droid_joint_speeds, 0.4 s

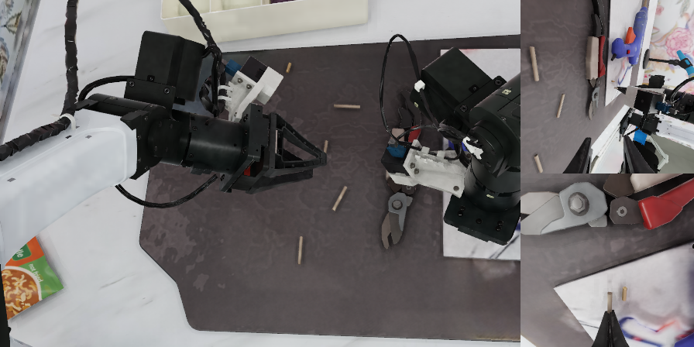R joints 39 105 69 -53 0 -28, 251 -97 35, 1 1 -100, 92 -39 0, 3. L joints -13 95 51 -23 57 -29, 286 91 101, 2 -86 -51, 2 -51 86, 29. Camera 10 11 719, 39 20 -90, 7 -98 -18

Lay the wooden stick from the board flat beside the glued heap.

[-0.01, 0.02, -0.01, 0.03, 0.00, -0.01, 1.00, -0.03, 0.02, -0.02, 0.12, 0.01, -0.08, 0.70]
